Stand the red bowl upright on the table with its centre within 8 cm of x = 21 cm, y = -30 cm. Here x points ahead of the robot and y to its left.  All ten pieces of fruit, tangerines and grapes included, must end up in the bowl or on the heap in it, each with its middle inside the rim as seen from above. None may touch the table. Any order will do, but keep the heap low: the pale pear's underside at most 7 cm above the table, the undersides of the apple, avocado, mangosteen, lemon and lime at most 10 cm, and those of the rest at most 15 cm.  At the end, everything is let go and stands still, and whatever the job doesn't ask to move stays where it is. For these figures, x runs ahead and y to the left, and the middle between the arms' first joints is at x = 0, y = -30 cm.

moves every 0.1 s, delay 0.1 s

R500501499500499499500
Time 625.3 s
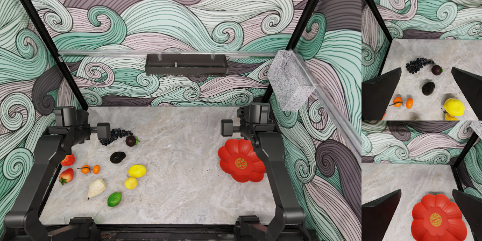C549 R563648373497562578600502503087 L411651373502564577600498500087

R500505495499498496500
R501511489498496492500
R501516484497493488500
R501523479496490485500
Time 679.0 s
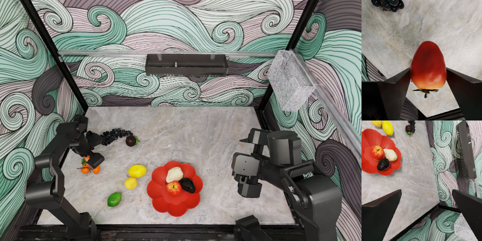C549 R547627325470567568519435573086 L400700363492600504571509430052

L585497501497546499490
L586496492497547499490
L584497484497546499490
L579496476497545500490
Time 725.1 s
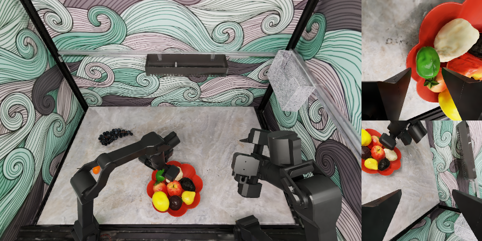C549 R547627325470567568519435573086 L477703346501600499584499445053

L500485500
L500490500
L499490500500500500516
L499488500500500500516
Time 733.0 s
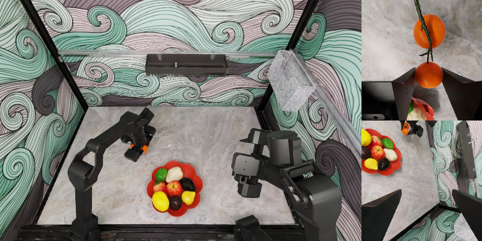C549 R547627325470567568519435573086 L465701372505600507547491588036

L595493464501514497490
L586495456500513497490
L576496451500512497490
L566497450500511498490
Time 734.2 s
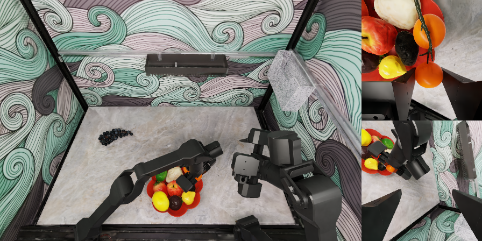C549 R547627325470567568519435573086 L519699337512599506571487569036

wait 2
L500506500
L500512499499500502490
L500516500499500503490
L501514499499501503490
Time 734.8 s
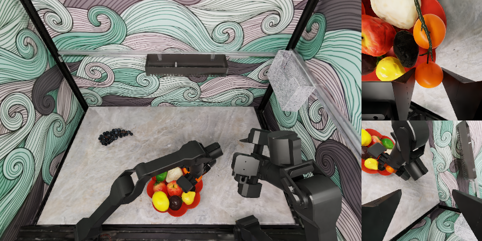C549 R547627325470567568519435573086 L519703337510599505572489569036

L499514499498501503490
L500512500
L500509500
L500505500499500501519
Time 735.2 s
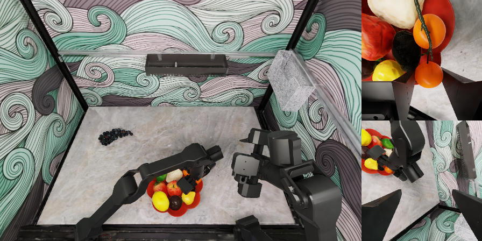C549 R547627325470567568519435573086 L519708337507600504572492569036

L500501500500500501519
L500501499500500501518
L498501499
hold
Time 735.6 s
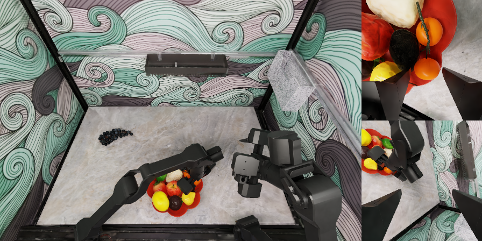C549 R547627325470567568519435573086 L519708336507600503572493569053

hold
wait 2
L500494500500500498500
L500488499501500497500
L500484500502500496500
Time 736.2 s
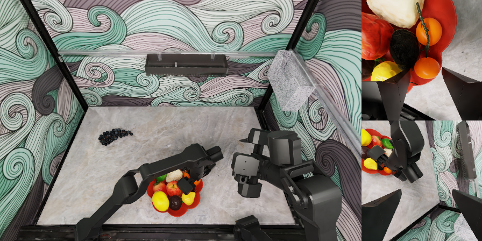C549 R547627325470567568519435573086 L519705337509599505572490569053

L500485500502500496500
L500488500
L500489500500500499534
L500486500501500500534
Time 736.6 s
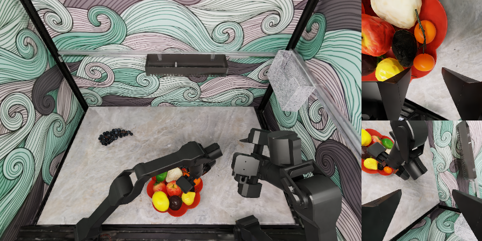C549 R547627325470567568519435573086 L519700337512599506572487569067

L500491499500500500520
L500497500
hold
hold
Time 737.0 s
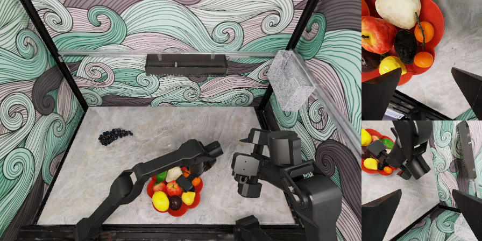C549 R547627325470567568519435573086 L519698336512599506572487568086

hold
L498500505500498500500
L491501518500495500500
L481501536500489500500
L469501551500484499500
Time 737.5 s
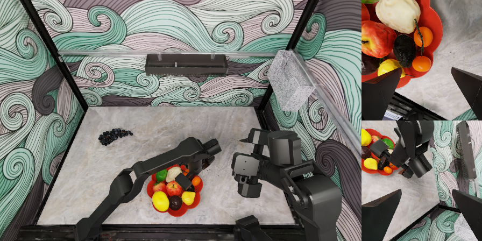C549 R547627325470567568519435573086 L516699343512599507567487573086

L457502564500479499500
L444502572500475499500
L432502576500472499500
L419503575500471499500
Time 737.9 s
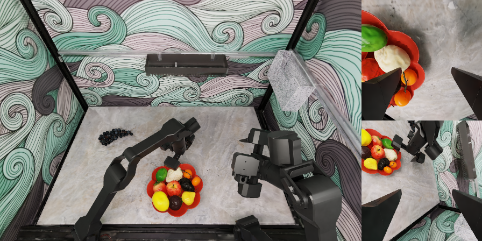C549 R547627325470567568519435573086 L491700374510599511534486593086

L408502571500469499500
L401503563500468499500
L396502553500469499500
L395503542500470499500
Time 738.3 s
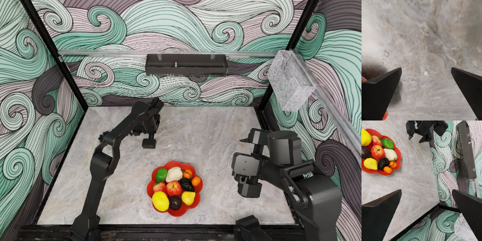C549 R547627325470567568519435573086 L452701398505599514491486599086

L397502531500471499500
L404502520500474500500
L416502511500477500500
L430502505500482500500
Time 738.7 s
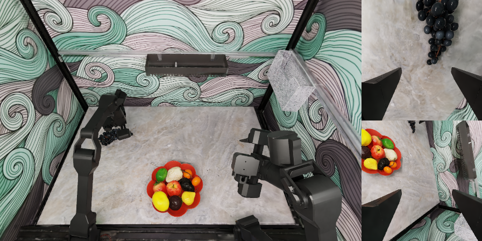C549 R547627325470567568519435573086 L419701406501599515461486591086

L449501501501487499500
L469500500501492500500
L489500500500497500500
L498500500
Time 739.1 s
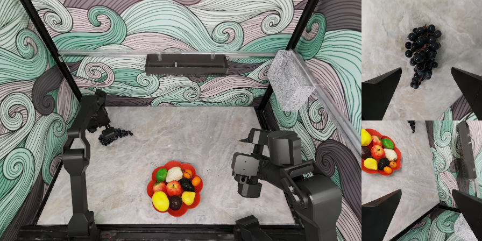C549 R547627325470567568519435573086 L405702406499599516449486585086

hold
hold
hold
hold
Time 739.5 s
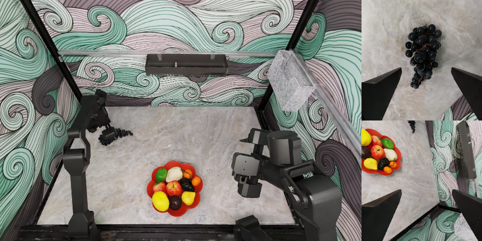C549 R547627325470567568519435573086 L405702406499599515449486585086

L501505502499501500500
L502510504499503500500
L502512504498504501500
L501514503498503500500
L501514503
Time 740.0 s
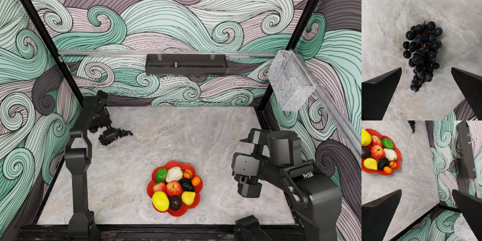C549 R547627325470567568519435573086 L406706407499599513453488587086

L500516502
L499516502
L499514502
L500514502
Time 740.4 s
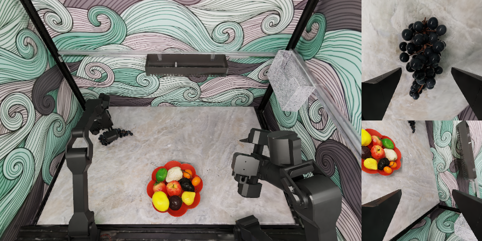C549 R547627325470567568519435573086 L406712408499599513453488587086

L500513502
L500511502
L500508501
L500504500500500500460
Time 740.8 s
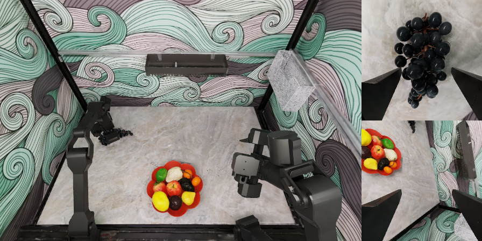C549 R547627325470567568519435573086 L406717409499599513453488587079

L500501500500500500460
L500500500500500500460
L499499501501500500460
L500499500500500500460
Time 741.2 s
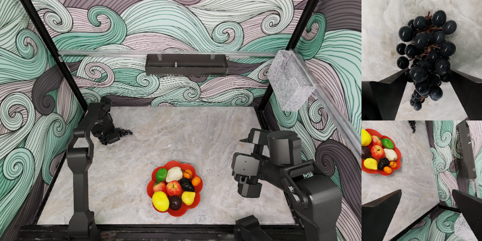C549 R547627325470567568519435573086 L406717409499599513453488587060

L500500500500500500460
L499493500
L500489499
L500484500502500500490
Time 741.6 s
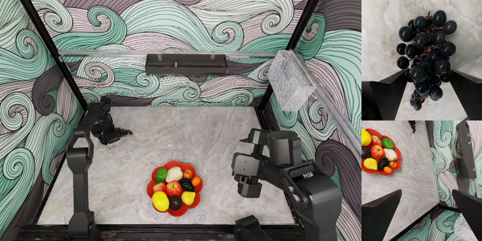C549 R547627325470567568519435573086 L406715409499599513453488587060

L500483500
L500485499
L500485499
L500492499
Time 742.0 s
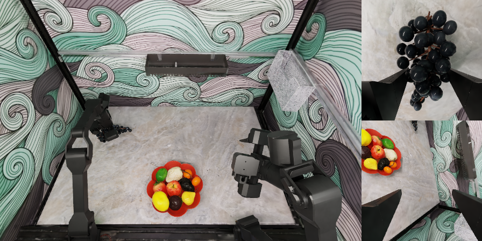C549 R547627325470567568519435573086 L406709408499599515453487587060

L500497501
hold
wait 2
L506499500501502501490
L524496497500507501490
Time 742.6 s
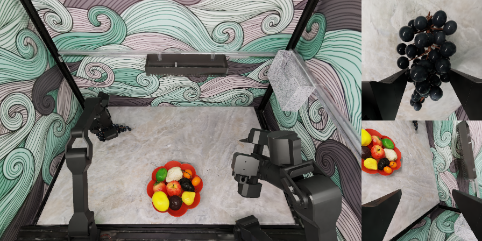C549 R547627325470567568519435573086 L406708408499599515453486587060

L549492492500515501490
L573488484500523501490
L588486474500529501490
L598484462500533502490
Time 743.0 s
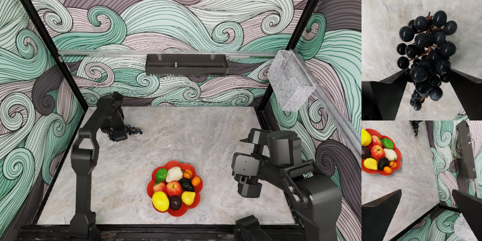C549 R547627325470567568519435573086 L437703401503599515486486598060

L602483448500537502490
L600482435500539502490
L593483425500540502490
L581485418501539502490
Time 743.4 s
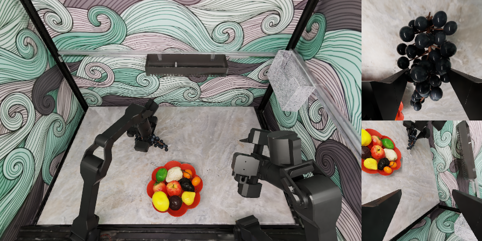C549 R547627325470567568519435573086 L471697378508599512533486593060

L569486414501538502490
L553488416501535502490
L540490423501531502490
L527492435500526501490
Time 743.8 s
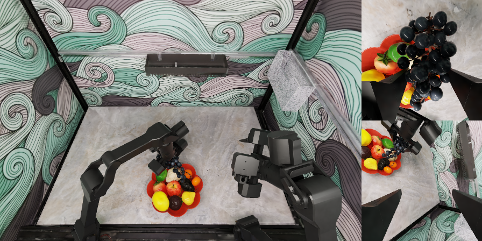C549 R547627325470567568519435573086 L495691342511599508577486563060

L517494451500520501490
L508497471500512500490
L502499489501504500490
hold
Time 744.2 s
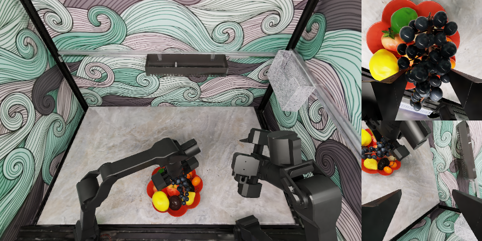C549 R547627325470567568519435573086 L498690332512599506585486551060

hold
hold
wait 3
L500506500
L501511500
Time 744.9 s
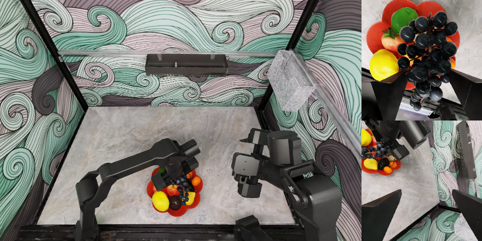C549 R547627325470567568519435573086 L498691332512599507585486551060

L501515500
L501515500
L500516501
L501514501
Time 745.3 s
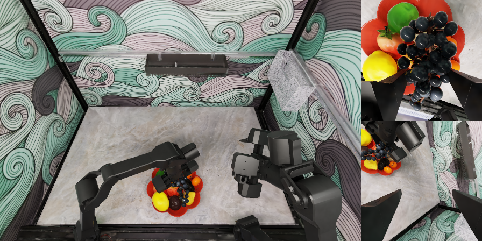C549 R547627325470567568519435573086 L498697332512599507585486551059

L500507500500500500524
L500502500500501500524
L500500500500500500522
hold
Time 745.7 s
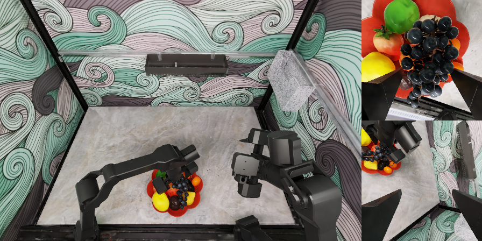C549 R547627325470567568519435573086 L498698332512599507585486551083

hold
hold
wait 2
L500494500
L500488500
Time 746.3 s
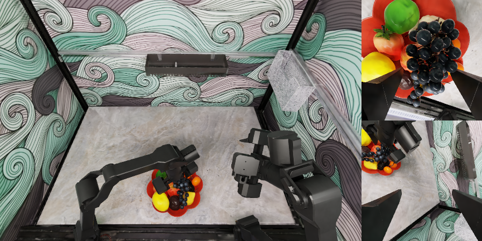C549 R547627325470567568519435573086 L498698332512599507585486551081

L500485500
L499485499
L499484500
L500485500
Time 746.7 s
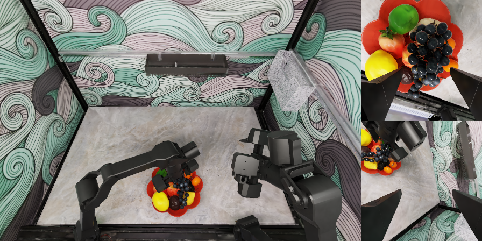C549 R547627325470567568519435573086 L498692332512599507585486551081

L500489500
L500490500500500500505
L500488500500500500505
L500491500
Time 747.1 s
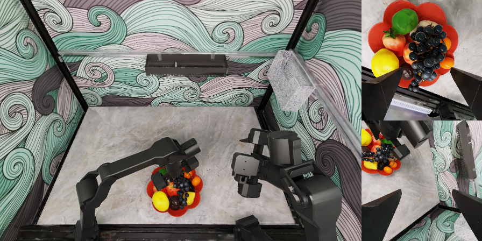C549 R547627325470567568519435573086 L498686332512599507585486551086

L500497500
hold
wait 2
L496498503
L485493512502502499500
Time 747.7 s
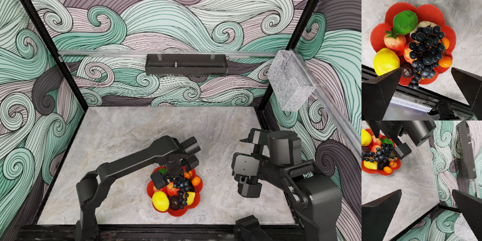C549 R547627325470567568519435573086 L497685333512599507585486551086

L469487523504503498500
L454481531506504498500
L442477533508504498500
L434477530510505499500
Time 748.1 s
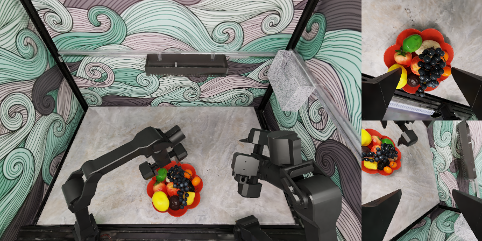C549 R547627325470567568519435573086 L481679343516598513587480546086

L429479524511505500500
L430482517511505501500
L436485510511504502500
L446489504509504503500
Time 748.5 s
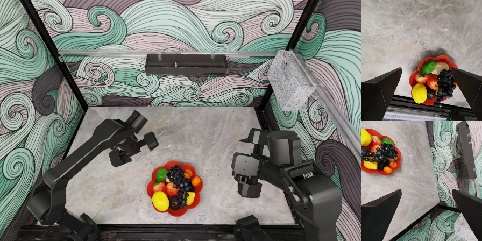C549 R547627325470567568519435573086 L451671352517595527590474535086

L459493500507503503500
L475496499505502502500
L491499499
hold
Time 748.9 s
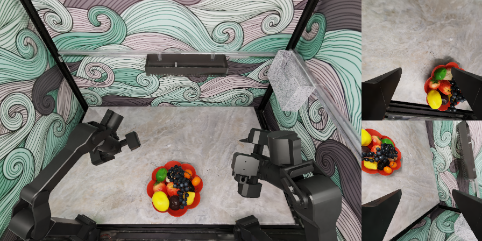C549 R547627325470567568519435573086 L442669351516593532591474531086

hold
hold
hold
hold
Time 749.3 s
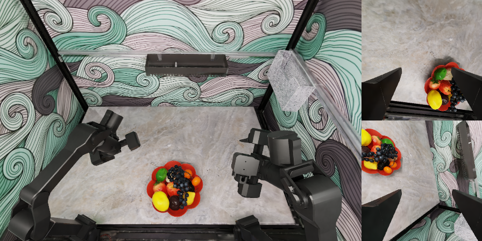C549 R547627325470567568519435573086 L442669351516593532591474531086

hold
hold
hold
hold
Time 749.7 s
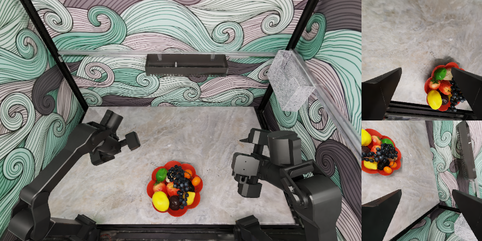C549 R547627325470567568519435573086 L442669351516593532591473531086

hold
hold
hold
hold
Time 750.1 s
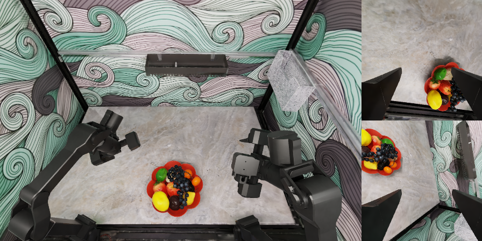C549 R547627325470567568519435573086 L442669351516593532591473531086

done
